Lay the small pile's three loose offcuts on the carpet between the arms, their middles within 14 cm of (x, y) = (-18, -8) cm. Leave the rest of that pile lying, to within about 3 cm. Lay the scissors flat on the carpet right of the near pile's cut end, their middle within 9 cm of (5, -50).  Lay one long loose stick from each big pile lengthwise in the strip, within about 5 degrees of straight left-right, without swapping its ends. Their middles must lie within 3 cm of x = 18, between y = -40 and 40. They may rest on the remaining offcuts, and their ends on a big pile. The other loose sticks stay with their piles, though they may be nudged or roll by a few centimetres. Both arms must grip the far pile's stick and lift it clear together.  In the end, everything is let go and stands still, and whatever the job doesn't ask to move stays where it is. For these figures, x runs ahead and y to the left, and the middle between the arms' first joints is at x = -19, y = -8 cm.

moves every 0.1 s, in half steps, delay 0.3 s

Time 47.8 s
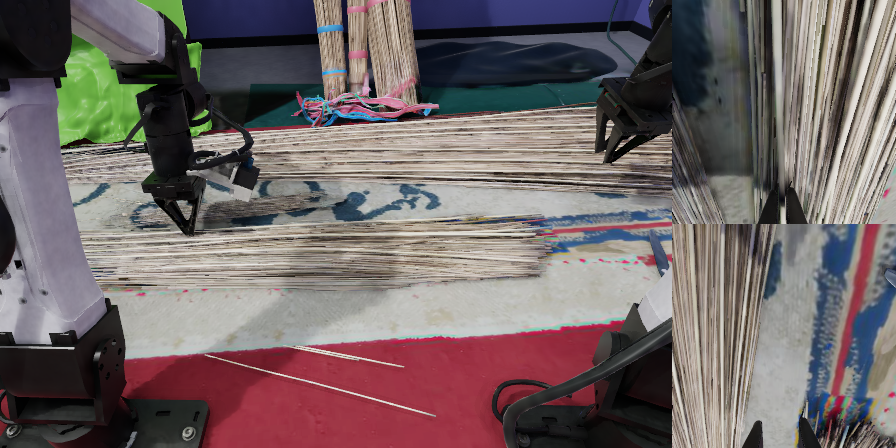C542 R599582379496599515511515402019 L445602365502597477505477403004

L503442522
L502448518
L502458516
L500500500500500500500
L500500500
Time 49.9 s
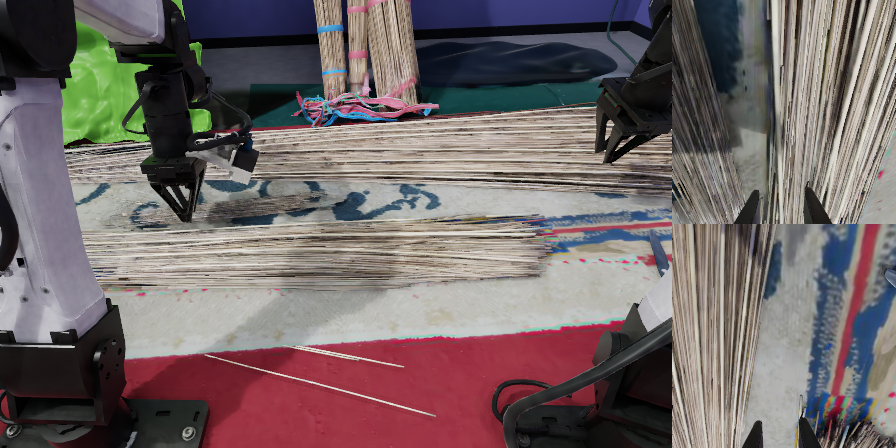C542 R599582379496599515511515402018 L445598367502597477505477403024

L500492500
L500492500
L500492500
L500492500
L500492502
L500492502
L500492502
L500492502
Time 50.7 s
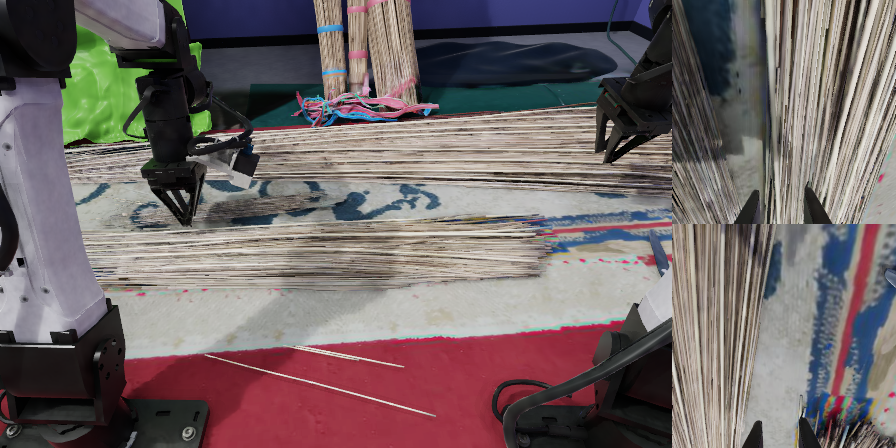C542 R599582379496599515511515402018 L445599367502597476505476403024

L500490502
L500490502
L500502502506498499500
L502510502506498499500
L502514498
L502506498
L502506500
L502508500
L503512497
L503514497502498500500
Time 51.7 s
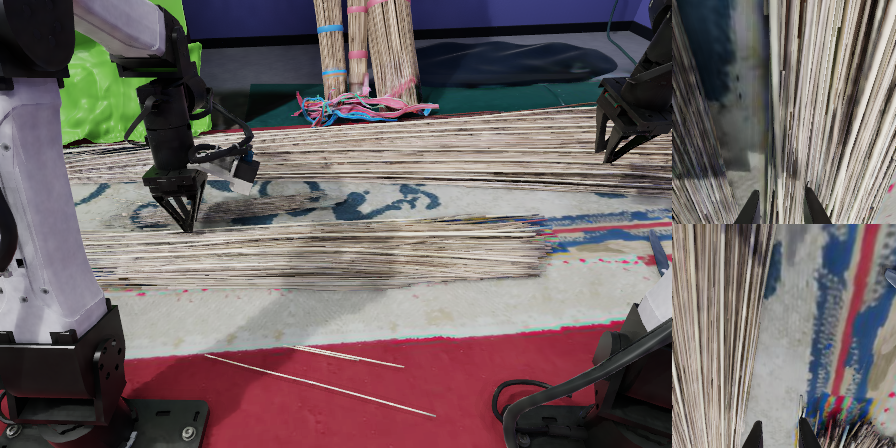C542 R599582379496599515511515402018 L445602367502598478505478403024

L503510497
L503504497
L503502497
L503502497
L503502497
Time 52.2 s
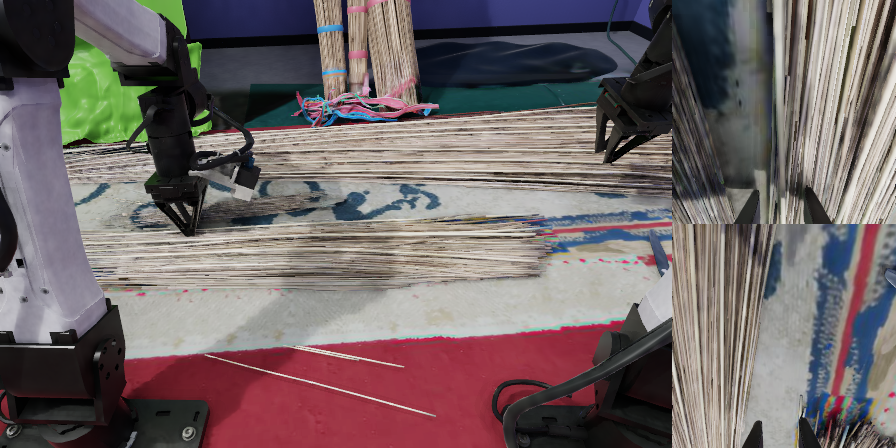C542 R599582379496599515511515402018 L445604366502598479505479402024

L503502497
L503502497
L503502497
L503502497
L503502497
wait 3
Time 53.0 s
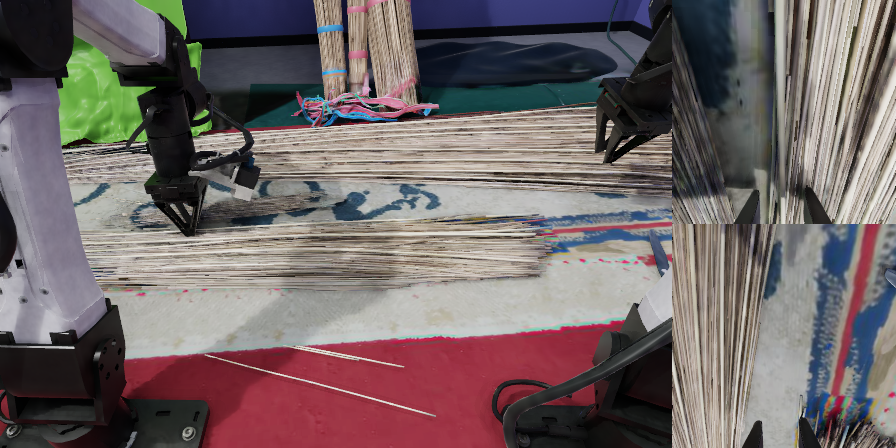C542 R599582379496599515511516402018 L445604366502598480506480402024

L502500498500500498493
L500498498500500498493
L502498500500500498479
L502500502500502500483
L503498503
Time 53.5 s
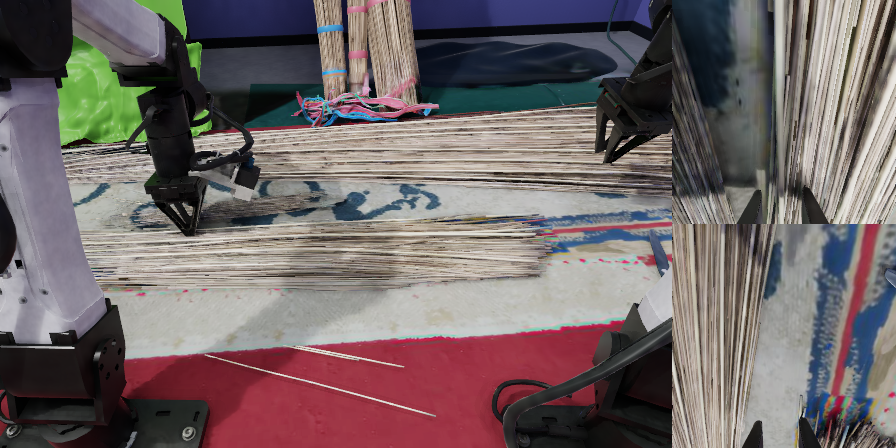C542 R599582379496599515511516402018 L445604366502598480506480402020

hold
L501498504
L499498504
L499498504
L499498504
L501498504
L501498504
L499498504
L499498504
L499498504
L501498504
L501498504
L499498504
L499498504
L499498504
L499490506
L500482508
L500464518
L502448526
L500446539
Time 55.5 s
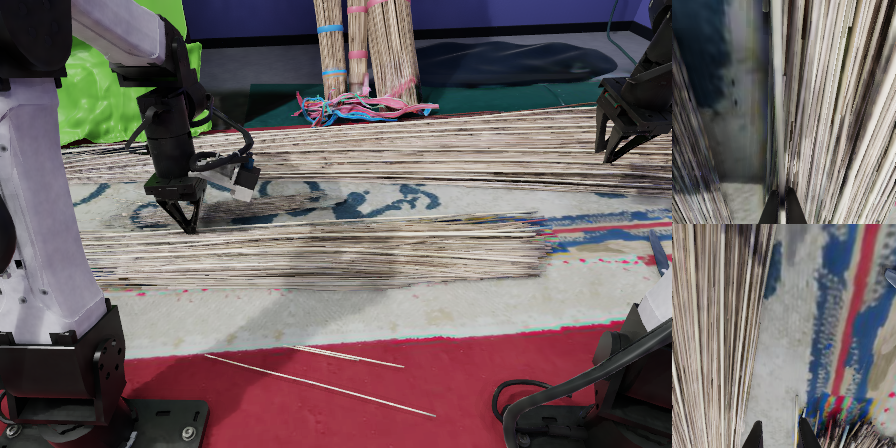C542 R599582379496599515511516402018 L445604366502598479506479402003

L500452537
L501452533
L500448527
L500458520
L500468516
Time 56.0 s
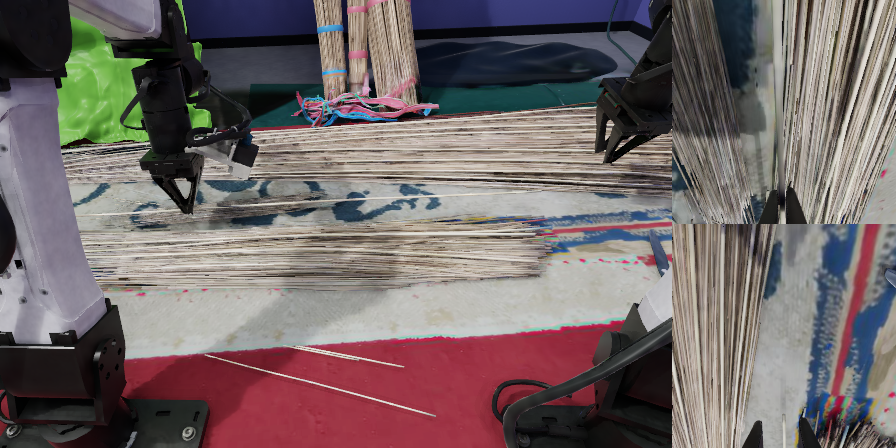C542 R599582379496599515511516402018 L445596369502598480506480402003

L500488510
L500502510
L500510510
L500516508
L499520506
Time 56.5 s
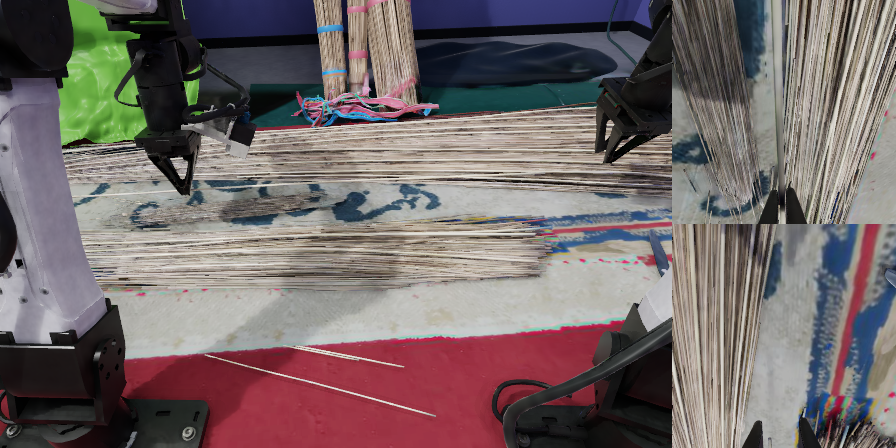C542 R599582379496599515511516402018 L445589371502598480507480402003

L500524502
L500520500
L500514498
L500510500
L500508500
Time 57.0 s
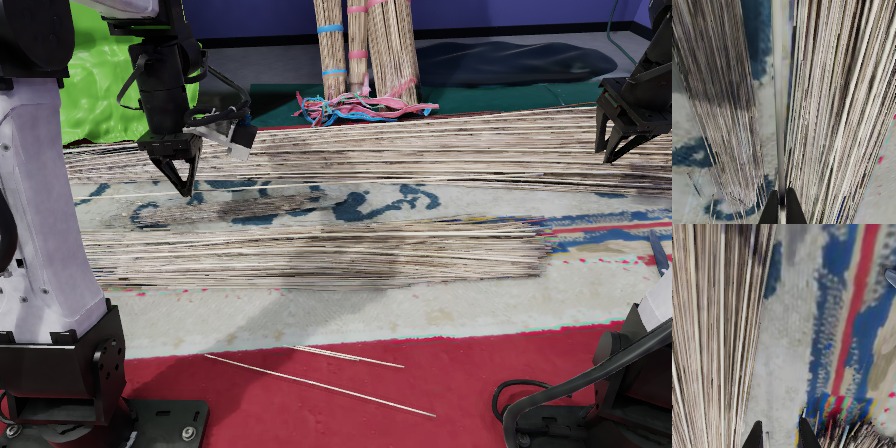C542 R599582379496599515511516402018 L445591372502598481506481402003

L500508502
L500508502
L500508502
L498508502
L498508500
L500506502
L500504502
L500504502
L498506502
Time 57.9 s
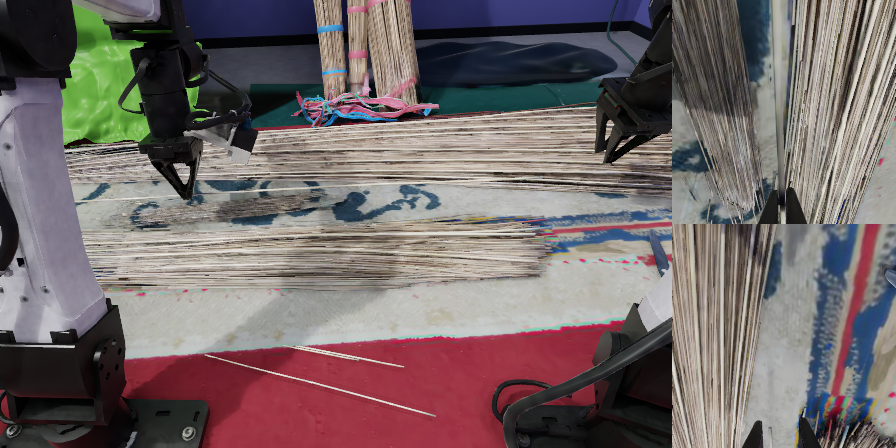C542 R599582379496599515511516402018 L445592371502598480506480402003

L498504502
L500504502
hold
hold
hold
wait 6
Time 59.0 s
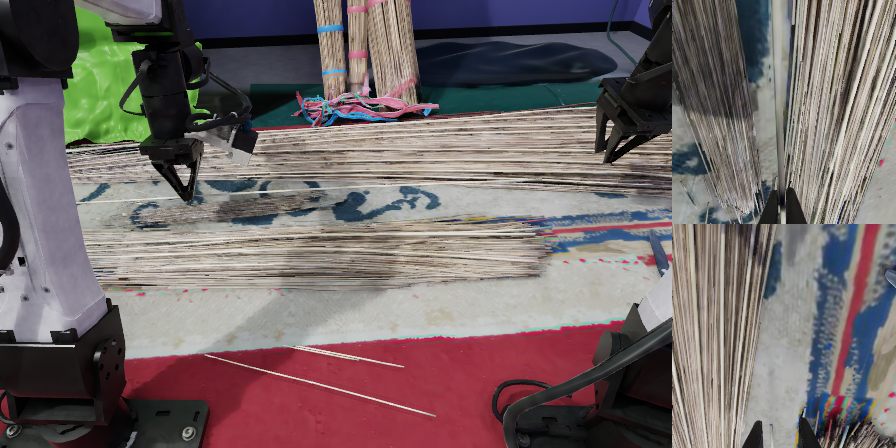C542 R599582379496599515511516402018 L445593371502598480506479402003

L492500526510506500498
L486500548518510500498
L489498543515510501498
L489510531515510501498
L487520523515508503498
L488528511511508504498
L487526497507508503498
L487516497505506503498
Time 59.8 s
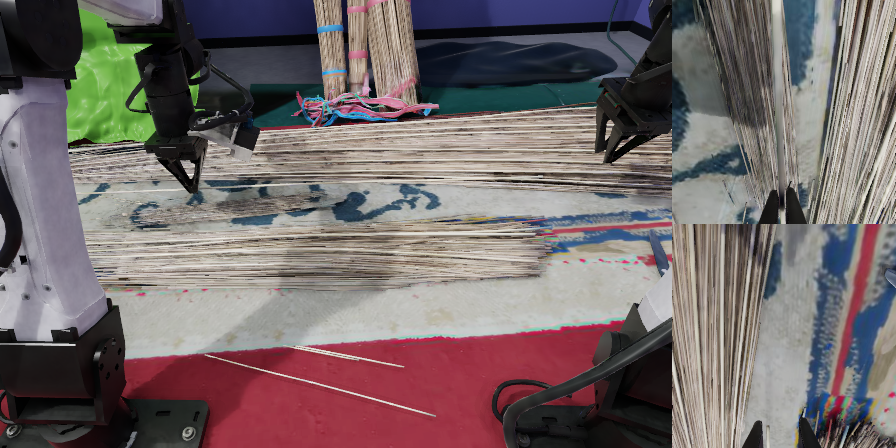C542 R599582379496599515511516402018 L445595380502600491501491400003

L488510492505504503498
L490508494507504503498
L490508492507504503498
L490502494509504502498
L491498496509504502498
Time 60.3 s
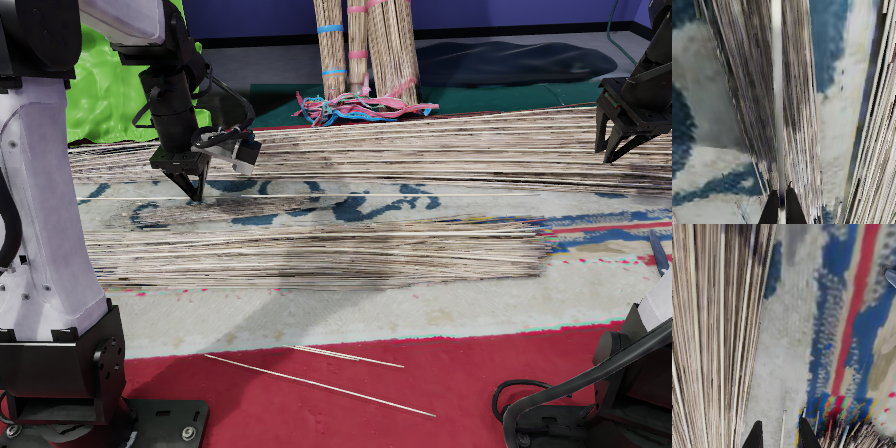C542 R599582379496599515511516402018 L444601381502600496497496400003

L491490496507502503498
L491482498507500503498
L491480498507500503498
L491480498507500503498
L491480498507500503498
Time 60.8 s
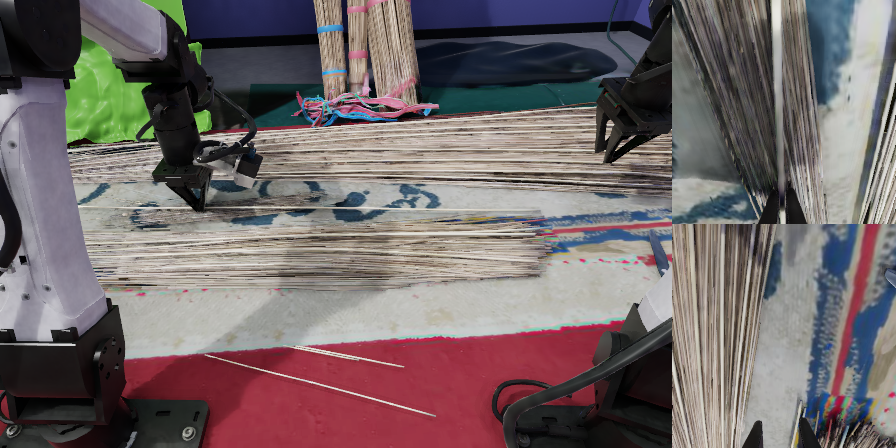C542 R599582379496599515511516402018 L444605381502600497494497400003

L489480498507498503498
L491480498505498503498
L491480498505498503498
L489480498505498503498
L489480498505500503498
L491480498505500503498
L491480498505498503498
L489480498505498503498
L491480498505498503518
L491480498505498503518
L491482498505498503512
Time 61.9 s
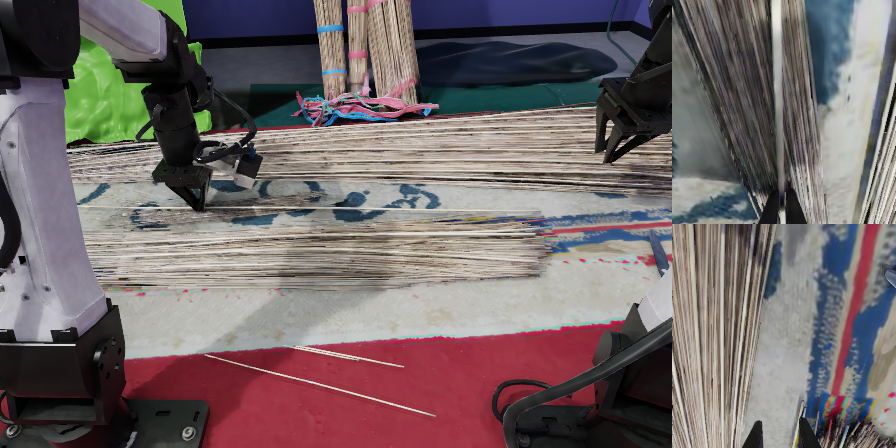C542 R599582379496599515511516402018 L444605381502600498494498400003

L491482498505498503500
L491480498505500503500
L491480498505500503500
R498498509502504502500 L491466498505498503500
R498498517504508501500 L491450498505498503500
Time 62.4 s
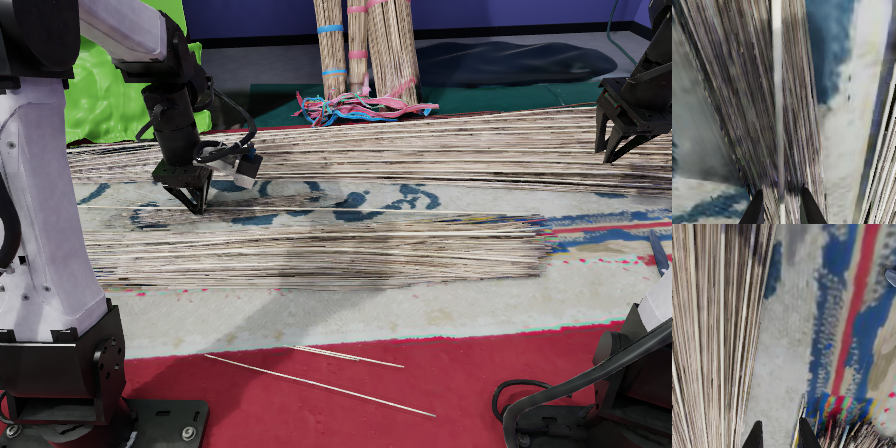C542 R599582379496599515511516402018 L444605381502600498494498400020

R496496528506510501500 L492420502511498504500
R495494540506510501500 L492394512521496502500
R495494542506510501500 L492388518525496503500
R497494552506512501500 L498394537525494503500
R497494558506512501500 L503406552525492503500
R495494562506512501500 L507416560525492503500
R495502561506512501500 L510442565523490501500
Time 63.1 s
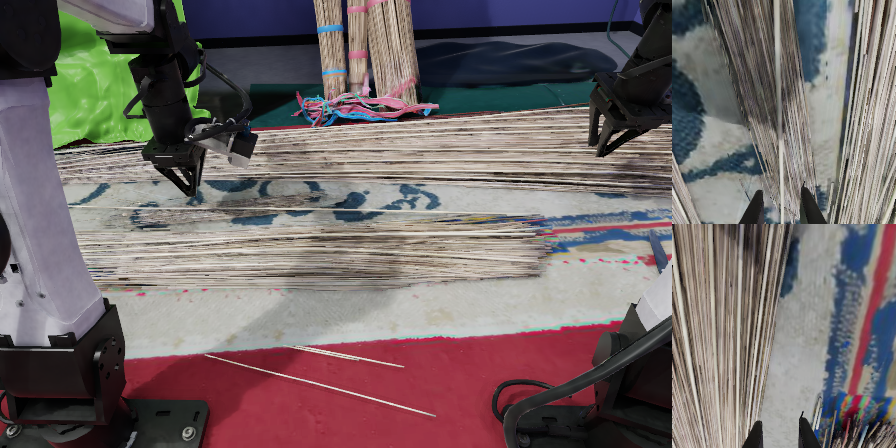C542 R598582384496598518507518402018 L444594381502600502494502400020

R494510557504512501500 L518466574521490502500
R494518557504512499500 L526488578517492502500
R499514541504510499500 L518496555511492502500
R502518528504510499500 L514508546513492501500
R506520519506510499500 L510516545515492503500
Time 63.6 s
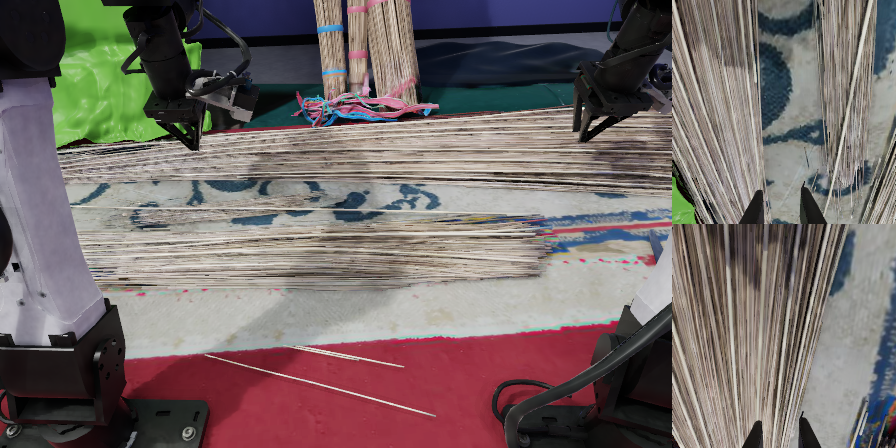C542 R597583395497598521502521402018 L446582395502598518498518402020

R503526516504510499500 L511526541515492503500
R500536502498510500500 L512532526509494502500
R500534498496508501500 L508532510502494502500
R499534496496508499500 L506530501498494502500
R499532496498506498500 L505530495497494503500
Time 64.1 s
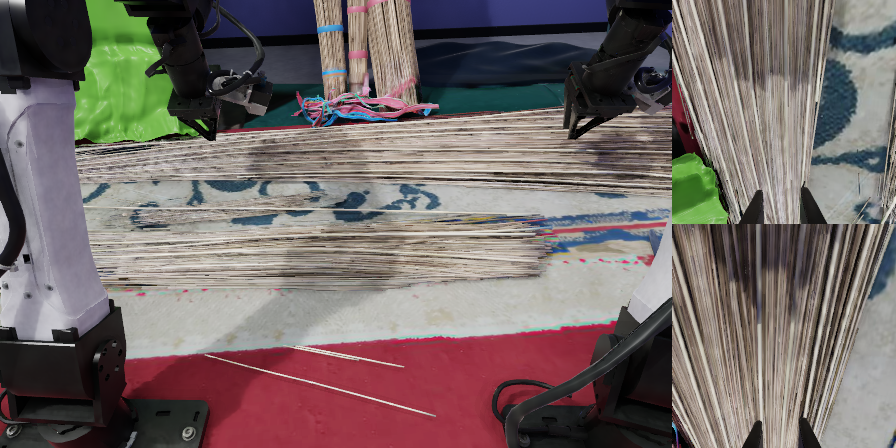C542 R597585401498596527498527404018 L448585406501596529500529404020

R499530494496506499500 L505528493
R499524494496506501500 L503528493
R501522496498506500500 L503526493
R499524496498506500500 L503526493
R499522494498506500500 L502524491
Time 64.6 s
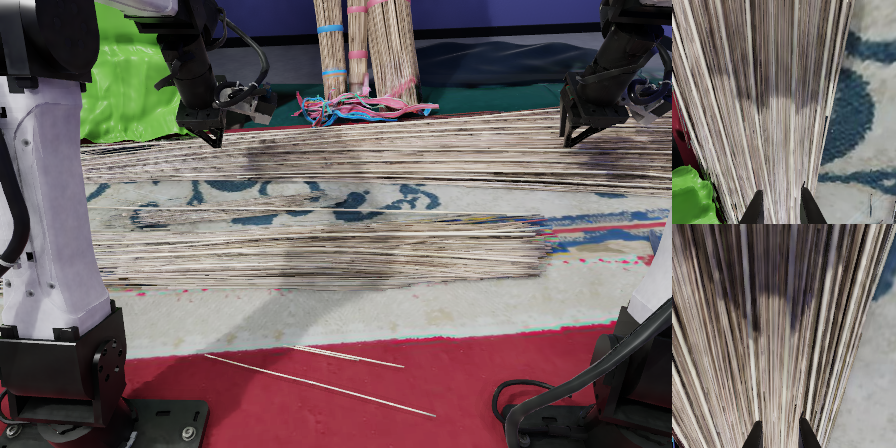C542 R597589402499596527496527404018 L449590408500595530501530405020

R499516494498506500500 L502518491
R499512494 L502512491
R499508496 L503510493
R501508496 L503508493
R499506496 L503508493
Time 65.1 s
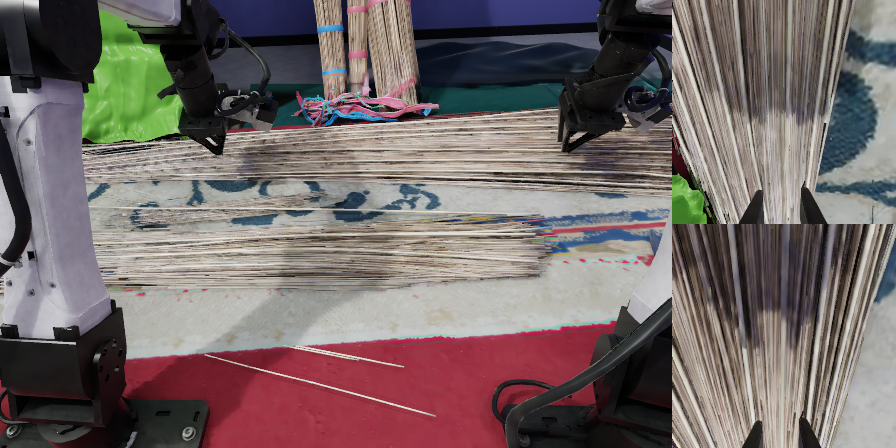C542 R597591401499596527494527404018 L449593408500595530502530405020

R499506496 L503510493
R501506496 L503508493
R499506496 L503508493
R501506496 L503508493
R501506496 L503508493
R499506496 L503508493
R499506496 L503508493
R499506496 L501506496
R499506496
R499506496
